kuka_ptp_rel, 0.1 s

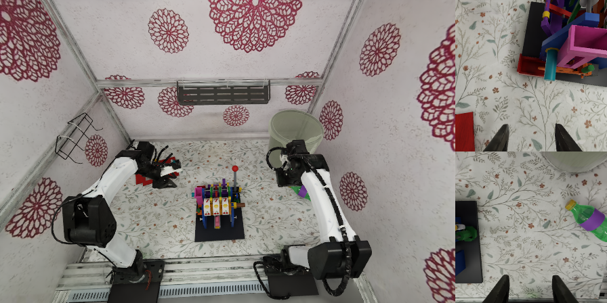R joints 0 76 79 -76 -1 0, 270 -303 234, 32 0 -95, 1 -100 0, 43. L joints -5 97 80 -64 34 73, 327 179 172, 8 -57 -81, -99 -15 0, 43. Camera -116 -46 884, 65 -3 -76, -4 -100 0

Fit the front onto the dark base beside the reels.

R: GRIP(43.1)
L: PTP_REL {A1 1.55, A2 1.64, A3 1.35, A4 -0.39, A5 -0.96, A6 1.07}
L: GRIP(34.6)
